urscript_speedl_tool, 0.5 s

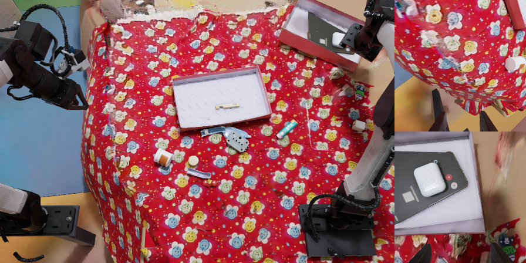R 498 765 644, 22 89 40, 82 5 -56, 59. L -299 716 414, 40 91 4, 83 -35 -43, 34. Camera 894, 1 90 43, 100 -1 0

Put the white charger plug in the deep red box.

speedl(in_tool([-0.174, 0.193, -0.033, -0.72, -0.08, 1.26]), a=5) # right
rq_move(92) # right
speedl(in_tool([0.000, 0.000, 0.000, 0.00, 0.00, 0.00]), a=5) # left
rq_move(159) # left
